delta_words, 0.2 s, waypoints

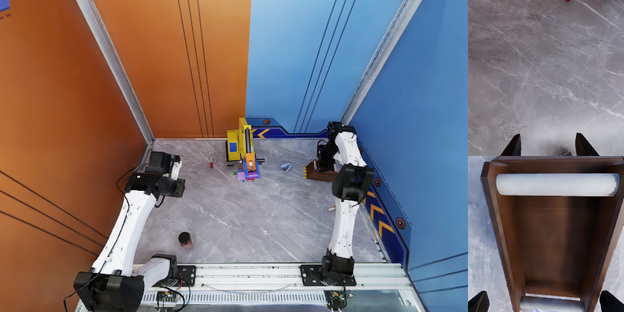R 444 782 616, -4 99 11, -18 10 -98, 92. L -224 656 394, 6 88 47, 99 0 -14, 47. Camera 874, 0 76 65, 100 0 0

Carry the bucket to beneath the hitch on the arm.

R right 7 down 8 near 10 tipnear 3 tipright 3 open 1 L right 0 close 1
